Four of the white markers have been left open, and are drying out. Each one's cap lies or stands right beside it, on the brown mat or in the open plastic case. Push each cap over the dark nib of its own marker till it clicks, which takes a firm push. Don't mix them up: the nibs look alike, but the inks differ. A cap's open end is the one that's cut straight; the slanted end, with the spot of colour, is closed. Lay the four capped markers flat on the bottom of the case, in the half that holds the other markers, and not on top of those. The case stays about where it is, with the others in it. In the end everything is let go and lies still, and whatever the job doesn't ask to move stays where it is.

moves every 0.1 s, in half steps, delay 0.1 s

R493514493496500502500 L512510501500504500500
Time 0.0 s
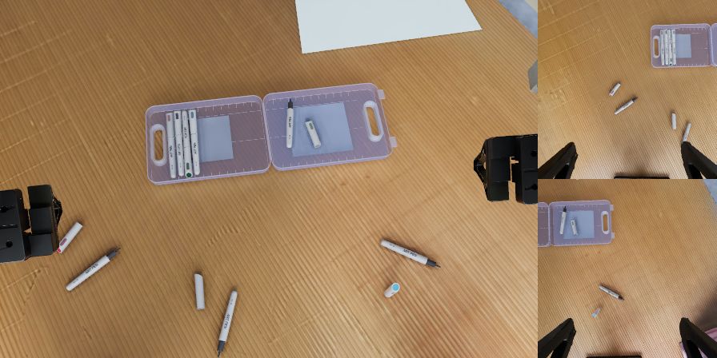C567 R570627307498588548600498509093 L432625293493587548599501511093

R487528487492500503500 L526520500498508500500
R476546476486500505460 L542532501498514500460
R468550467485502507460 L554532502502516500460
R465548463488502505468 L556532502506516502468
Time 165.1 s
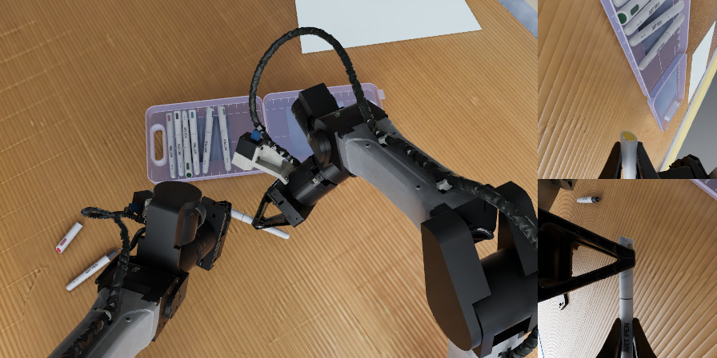C567 R495684308433568470535564568011 L482685315534570563527429564015

R504502502496504496490 L492502499
R507506507494508496490 L488502501
R506506506494508496490 L484502503502494504500
R506506506494508496490 L477490490502494504500
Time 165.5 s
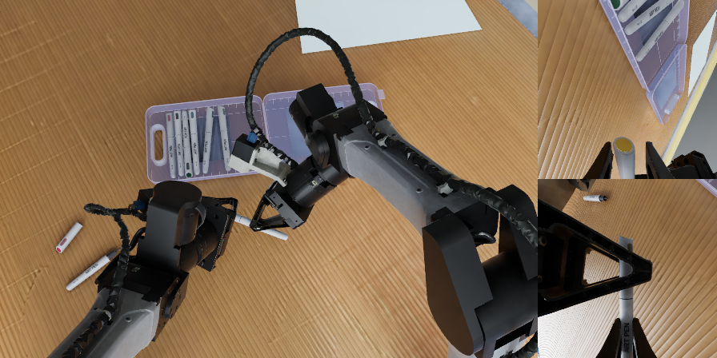C567 R494682306433568469530563572011 L485684315538569562529428563031

R506508506494508496490 L470478480502494504500
R504506522497512486490 L465468467503500514511
R501504536498516476490 L459468459500504522511
R497500562503524464490 L453482458497510536506
R494502580506530454490 L449494464494516546500
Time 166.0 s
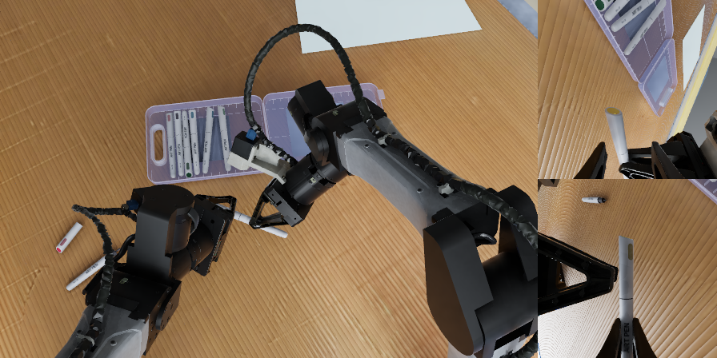C567 R493680308434570471533561572011 L484677311539568563534426558041

R497514586504536450490 L444500469494520554500
R505526587502542446490 L436502469496522556500
R509530587502546446490 L430502468495524558500
R511526589506548448490 L424502468493526558500
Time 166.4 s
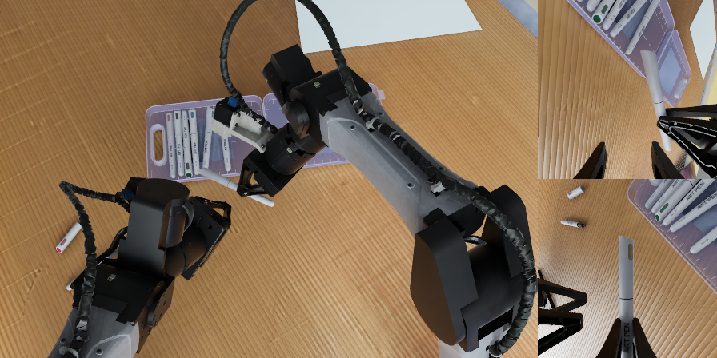C567 R489675320444581484549549572011 L480675308534574557555435552041

R509522591510552453490 L422502470493528558500
R511522593512554455490 L420504470492530556500
R511524593515556457490 L420506466490532555500
R510526595517558459490 L418506465488534553500
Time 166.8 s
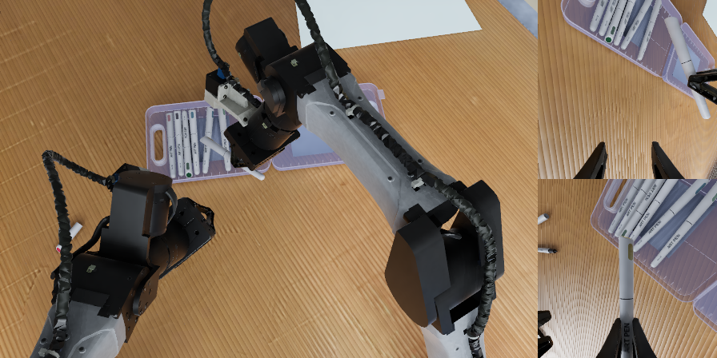C567 R487673331457590499568534565011 L473673306526581552575449542041

R513530589521562464490 L418508467488536553500
R515532587523564468490 L416512467484538551500
R516536581526564472490 L416518467482540549500
R511536585532564476490 L418520467480542549500
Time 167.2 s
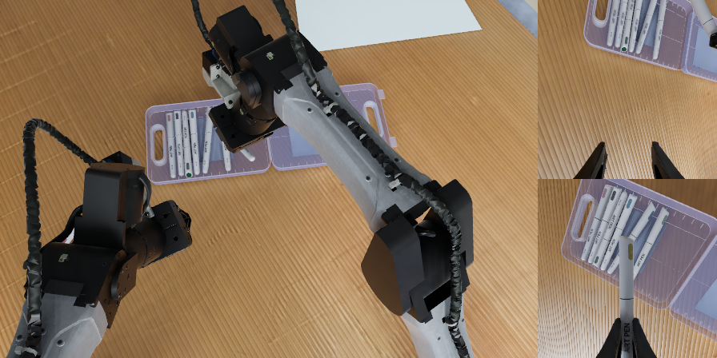C567 R486673340471595514583518552011 L465671305519587546590466526041

R510542581536564481490 L418522465478544546500
R510546577539566485490 L422522466478546544500
R513554567535562489490 L422522466477546540500
R513542561537558493490 L424522466475548538500
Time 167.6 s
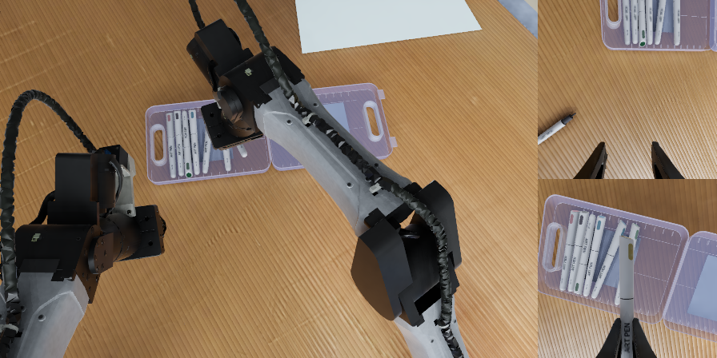C567 R485677344482594528592506538011 L457672304513591539598482510041

R509522559534546499490 L426522466475548536500
R510512555530534500490 L428524466473550534500
R508500551526528502490 L433526465473550532500
R508496547524524504490 L437528465472552530500
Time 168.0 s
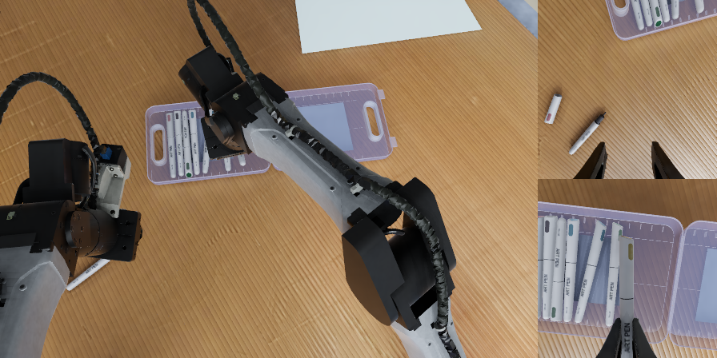C567 R486686346492593536597499524011 L448674303508595530599496487041

R509496541520522504490 L441528465472552528500
R509498537518520501490 L445528465472552526500
R509490537518518501490 L449530466470552522500
R509488537518518501490 L453530464470552520500
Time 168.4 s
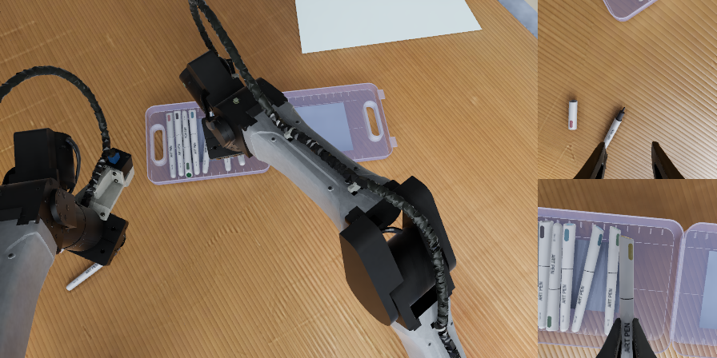C567 R486688347492592539597499522011 L440678302504598519591504459041

R511488535516518501490 L459532465469552518500
R511488535516518501490 L463534463469552516500
R511488533516518499490 L471532466471546514500
R511488533516518499490 L475530464473540510500
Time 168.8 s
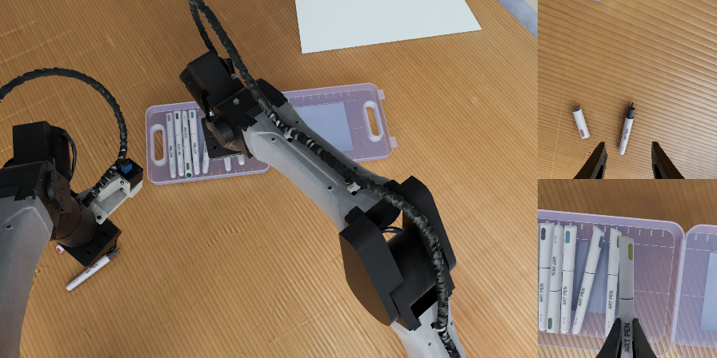C567 R486688347491592539597500522011 L437682302503599510579504439041

R511488533516518499490 L479526464477526508500
R511488533516518501490 L481522466481514509500
R511488533516518501490 L481520466485506507500
R512490529514516501490 L480520468487500507500
